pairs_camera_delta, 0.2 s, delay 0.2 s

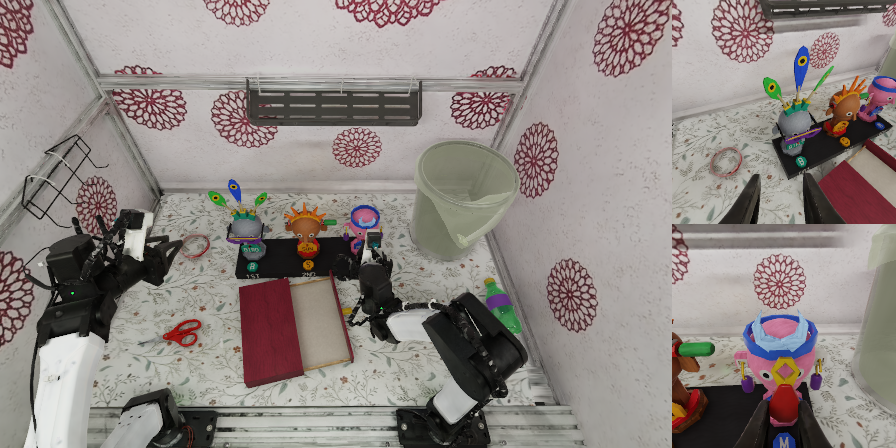R 85 57 893, 0 -68 73, 100 1 1, 20. L -352 41 719, 36 -45 82, 92 29 -24, 30. Camera 887, 1 -64 -77

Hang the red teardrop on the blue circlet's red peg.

R: position x=-2 y=-4 z=+9 rotation rx=-2.8 ry=-0.2 rz=-2.6 grip=-12 | L: position x=+0 y=+0 z=+0 rotation rx=+0.0 ry=+0.0 rz=+0.1 grip=+1
